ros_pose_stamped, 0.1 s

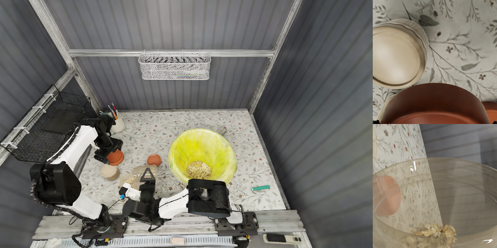R 179 112 141, 98 15 -13, 16 -21 97, 84. L 283 297 153, -1 0 -100, 91 -42 -1, 84. Camera -130 -71 883, 65 -1 -76, -2 -100 0
right_pose: {position: {x: 0.1787, y: 0.1118, z: 0.1412}, orientation: {x: 0.553, y: 0.510, z: 0.545, w: 0.370}}
right_gripper: {position: 0.0844}
left_pose: {position: {x: 0.2828, y: 0.2975, z: 0.1528}, orientation: {x: -0.843, y: -0.539, z: 0.002, w: 0.002}}
left_gripper: {position: 0.0840}

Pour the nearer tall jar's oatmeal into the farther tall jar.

right_pose: {position: {x: 0.1790, y: 0.1257, z: 0.1791}, orientation: {x: 0.497, y: 0.564, z: 0.505, w: 0.424}}
right_gripper: {position: 0.0707}
left_pose: {position: {x: 0.2829, y: 0.2975, z: 0.1528}, orientation: {x: -0.843, y: -0.539, z: 0.002, w: 0.002}}
left_gripper: {position: 0.0704}
